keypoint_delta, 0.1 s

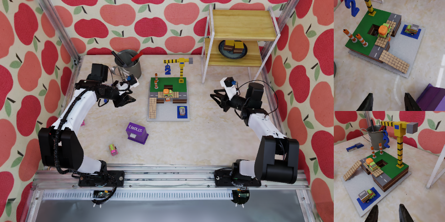R 209 783 521, -73 32 60, 66 8 75, 28. L -172 774 508, 62 72 32, 39 7 -92, 42. Camera 968, -1 87 48, 100 1 0

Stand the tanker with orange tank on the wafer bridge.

R508496476511513512524515511 L473499468503488533492488517
